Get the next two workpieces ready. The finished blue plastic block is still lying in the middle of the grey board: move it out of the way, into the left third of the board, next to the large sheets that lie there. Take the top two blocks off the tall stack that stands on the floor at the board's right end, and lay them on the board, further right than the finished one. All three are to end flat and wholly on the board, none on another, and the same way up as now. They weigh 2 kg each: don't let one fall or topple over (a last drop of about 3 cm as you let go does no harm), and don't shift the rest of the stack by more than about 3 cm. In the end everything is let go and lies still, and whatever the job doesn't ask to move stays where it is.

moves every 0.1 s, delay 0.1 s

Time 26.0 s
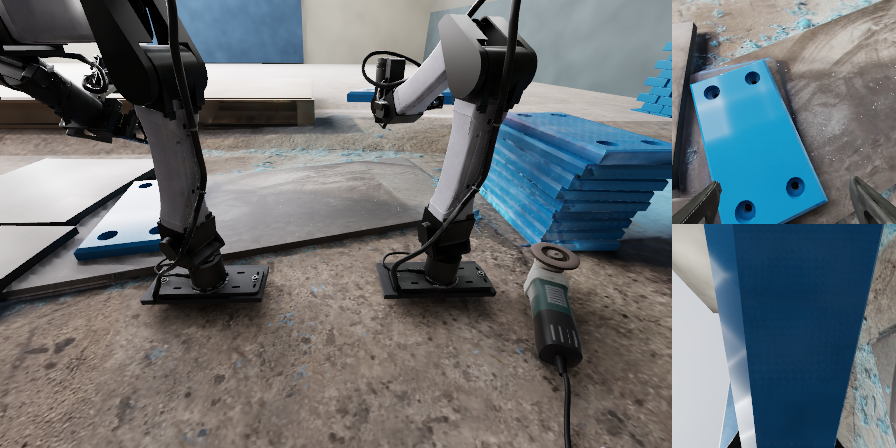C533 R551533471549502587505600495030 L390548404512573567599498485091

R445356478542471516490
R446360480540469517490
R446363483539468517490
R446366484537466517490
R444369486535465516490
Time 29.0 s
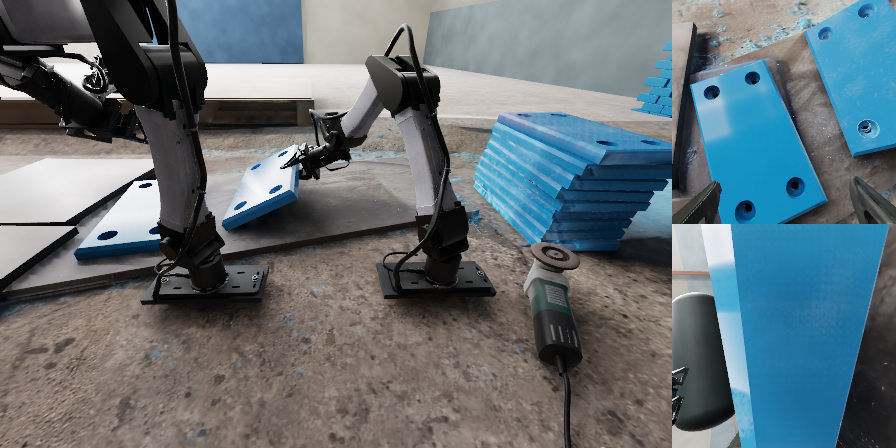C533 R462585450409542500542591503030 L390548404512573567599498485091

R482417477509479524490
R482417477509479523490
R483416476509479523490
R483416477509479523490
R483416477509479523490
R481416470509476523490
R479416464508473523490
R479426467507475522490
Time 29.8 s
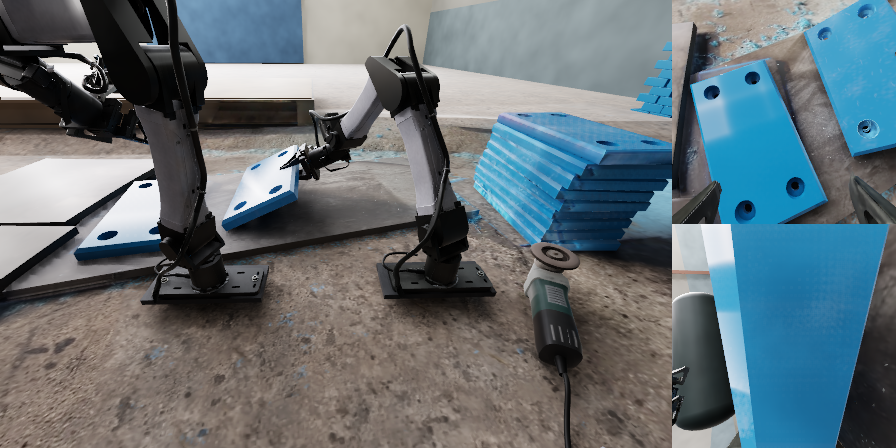C533 R462585450409542499542591504030 L390548404512573567599498485091

R480436470506478520490
R480444473505480519540
R481451474504482517540
R482460476503483515540
R484469480503487512522
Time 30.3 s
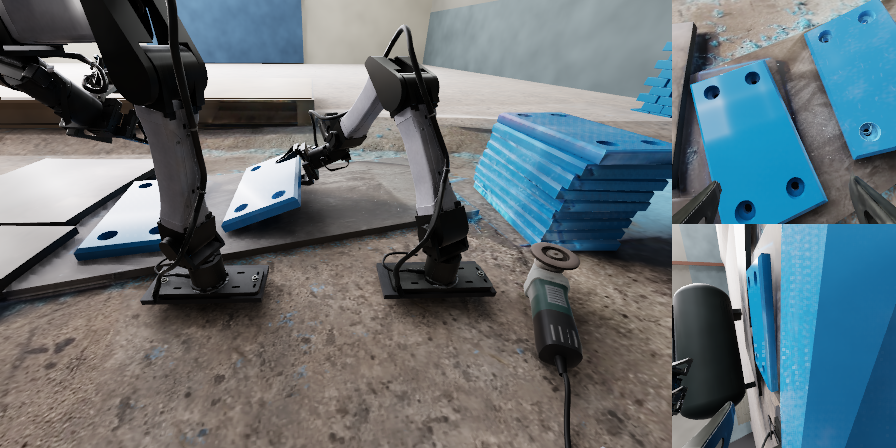C533 R462584448408539494539592504075 L390548404512573567599498485091

R484481483502489506516
R484490485502491501505
R490487488503491499500
R495478493504492500500
R502467498506493502500
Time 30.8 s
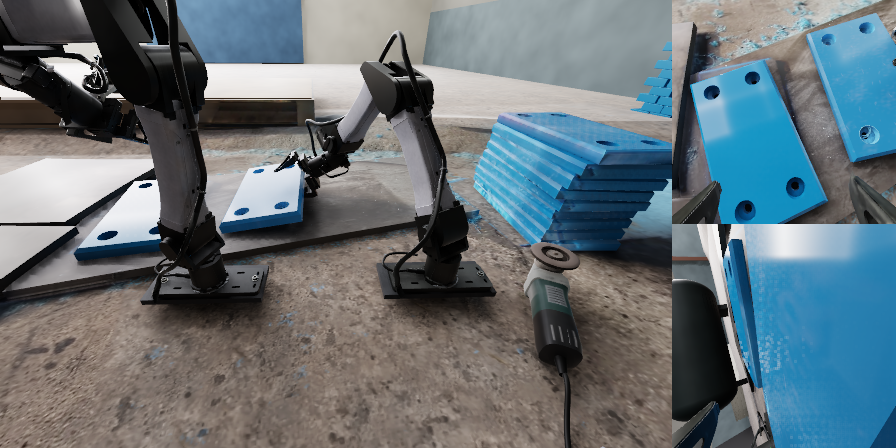C533 R463593444413549490549587502092 L390548404512573567599498485091

R508464502506495502500
R512462504506496504500
R518462508506497504500
R524463510507499503500
R527464513508500502500
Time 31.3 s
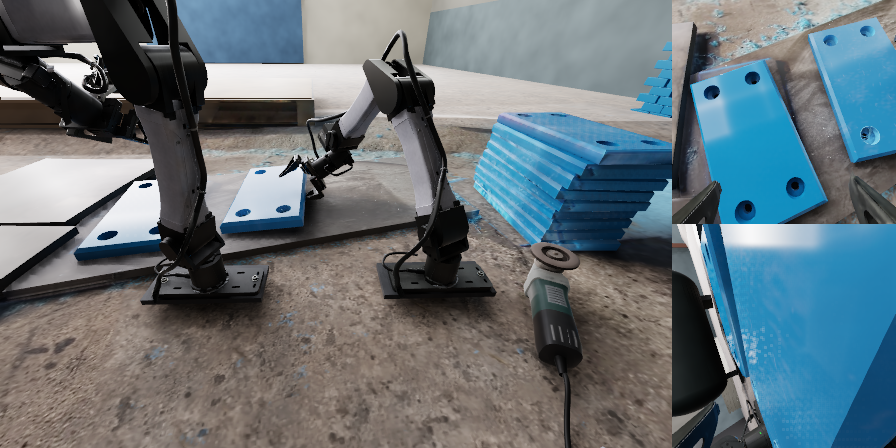C533 R469594442417554484554584502092 L390548404512573567599498485091

R530465514508502500500
R532466515508502498500
R529454515509502498500
R523451511509501497500
R512461507509499499500
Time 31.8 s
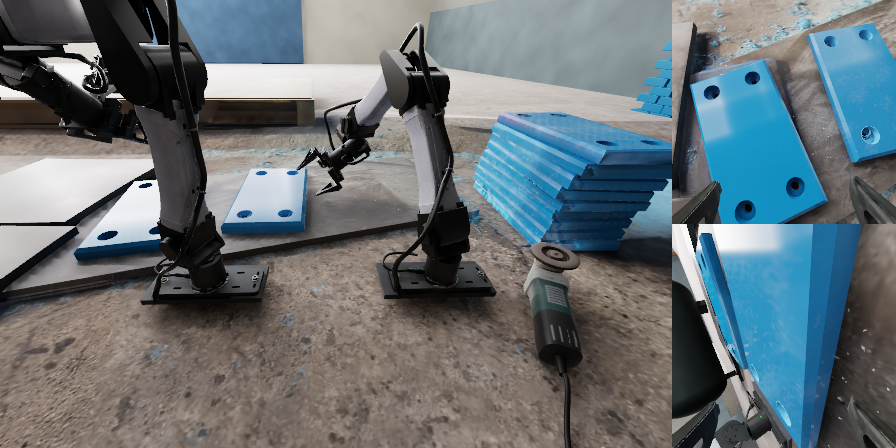C533 R482587445420559486560580498092 L390548404512573567599498485091

R505472507509499500500
R502482505507499501500
R501486502505499500500
R501486502504500500500
R501486502504500500500
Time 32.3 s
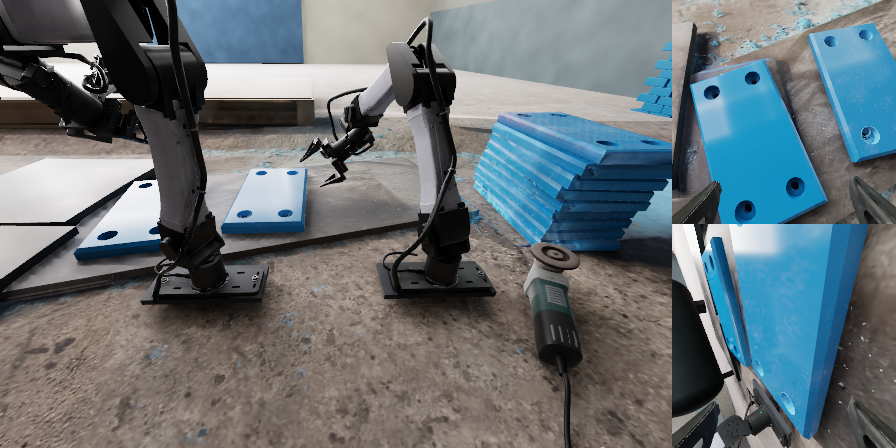C533 R483584446421560488560580502092 L390548404512573567599498485091

R501485502504500501500
R500485502504500501500
R500485502504500501500
R500485502504500501500
R500485502504500501500
R500485502504500501500
R500486502504500501500
R500489501
R500494501
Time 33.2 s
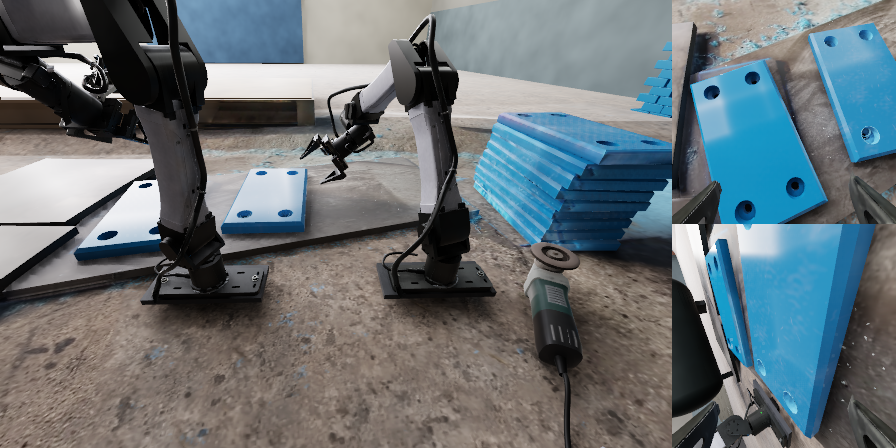C533 R483581446420559490559580504092 L390548404512573567599498485091

R501498501
hold
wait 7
R522486513502506496500
R545474527505513492500
R563463538509518490495
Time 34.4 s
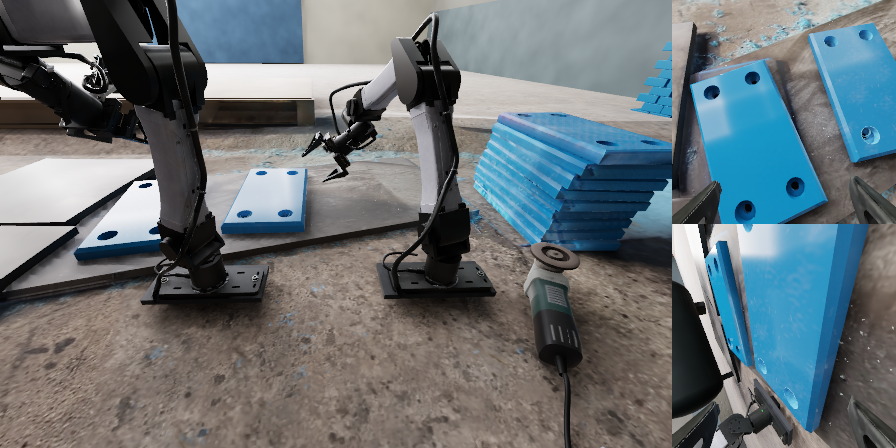C533 R489577449422562494562578500092 L390548404512573567599498485091

R568460540511519489495
R567464533509519487495
R568469528507518486500
R570470523505519486500
R573469521506519486500
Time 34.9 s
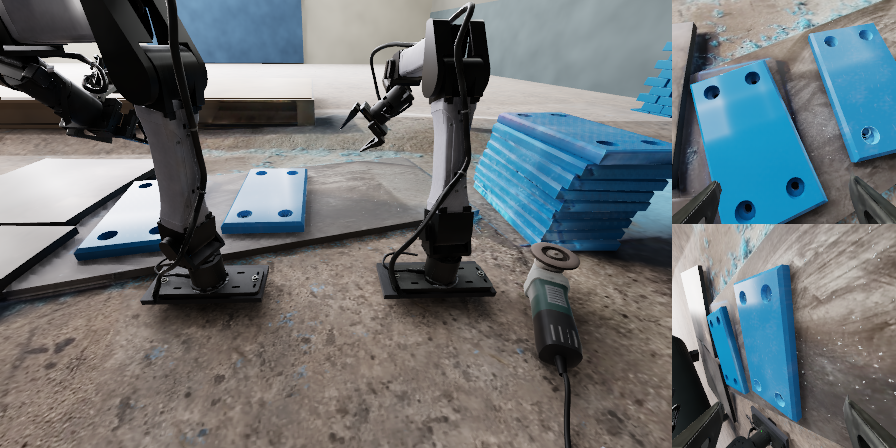C533 R519559463435572522572568490085 L390548404512573567599498485091

R574468515505519485495
R575468511504519485495
R575468505504519485495
R577469502503520485500
R577471495502520484500
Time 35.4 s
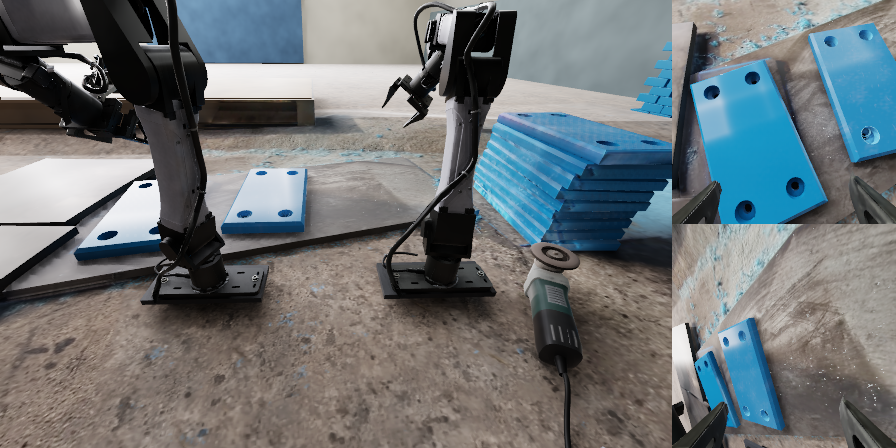C533 R551543466457581541578556471078 L390548404512573567599498485091

R578472492501521484500
R578477485499521484495
R579480481499522484495
R579489474497523484495
R578494468495523485500
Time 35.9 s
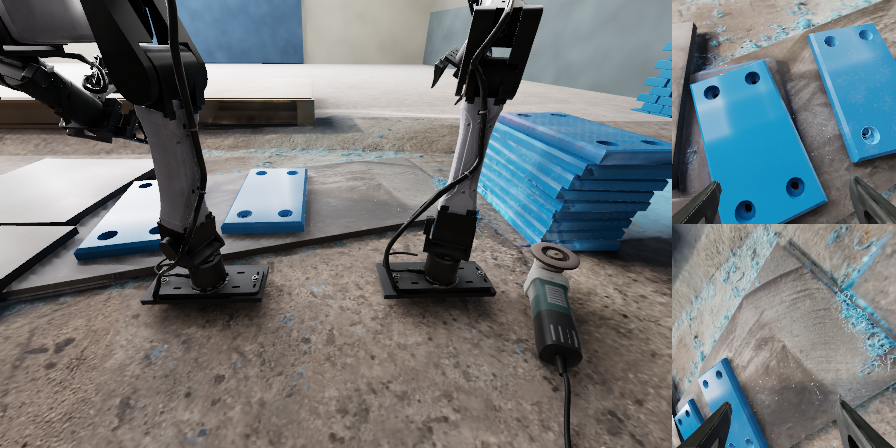C533 R583530458488584552575542449072 L390548404512573567599498485091

R575496459494524485495
R573495454495524484500
R568498446494524484500
R565504441492525485500
R559510436490525486494
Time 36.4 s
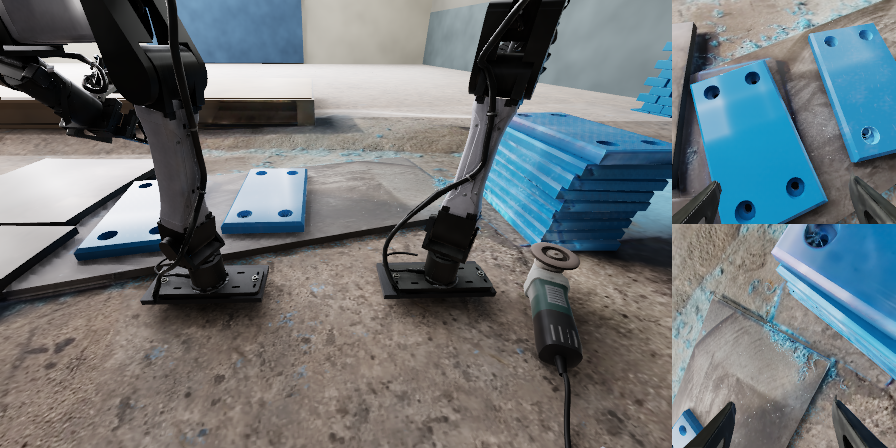C533 R612525438522585548560526425068 L390548404512573567599498485091

R556512433489526487495
R549512428488526488495
R544510424488527488500
R538510420488527489495
R535510418487528489500
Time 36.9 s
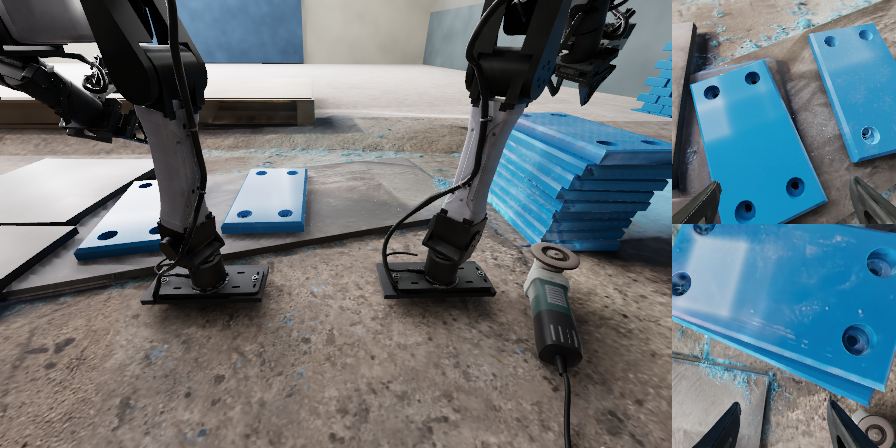C533 R631525408551582526532510406058 L390548404512573567599498485091

R523511445490519494500
R513512473492510498500
R507513493495503501500
R506513498496502501500
R506513499497502501500
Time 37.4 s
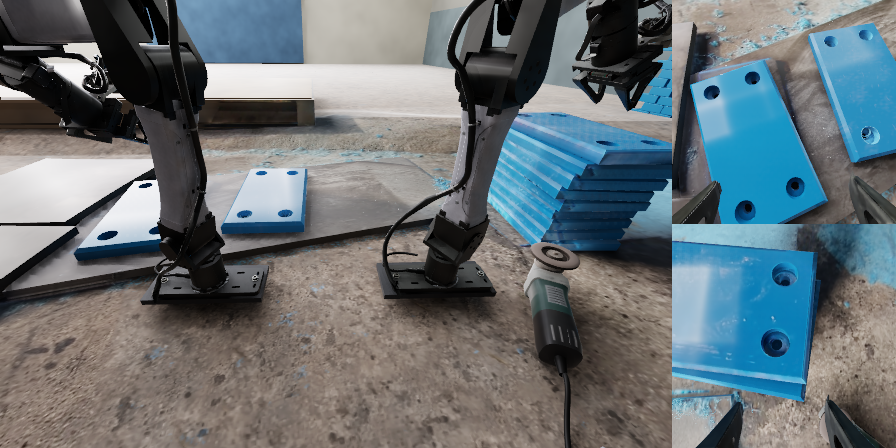C533 R636525394559580513518502402057 L390548404512573567599498485091

R505513499497502502500
R505512499497502502500
R505511499497502502500
R504511499497502502500
R504511500497502502500
R505511500497502502500
R504511500498501502500
R504511500498501502500
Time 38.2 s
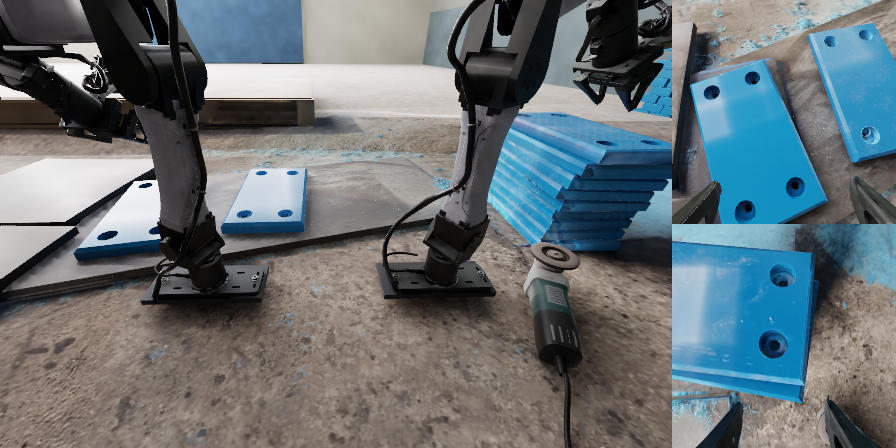C533 R636525394559580512518501402057 L390548404512573567599498485091

R504512500498501502500
R504512500498502502500
R504512500498502502500
R504512500498502502500
R504512500498502502500
R504512500498502502500
R504510501
R503507501
R503506502
R503505502
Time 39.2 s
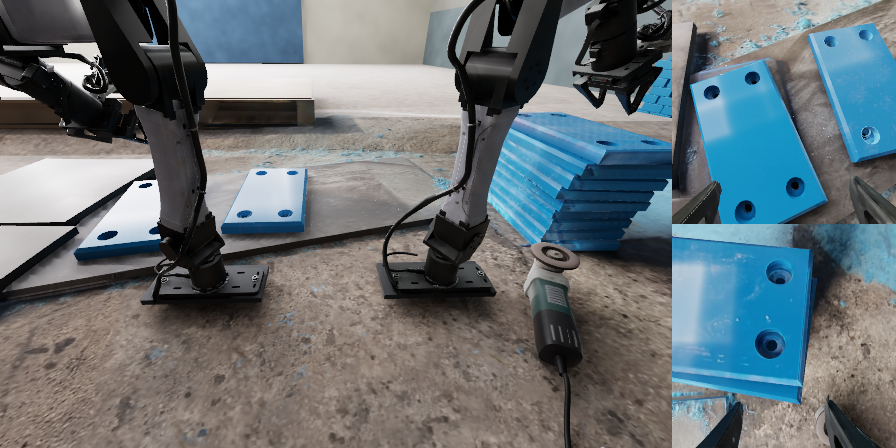C533 R637526393559580510517500401057 L390548404512573567599498485091

R502505502
R502505502
R511518501499503505500
R520530499499506509500
R522534498499507510500
R524539499499507511500
R522536501500506510500
R517529502501505508500
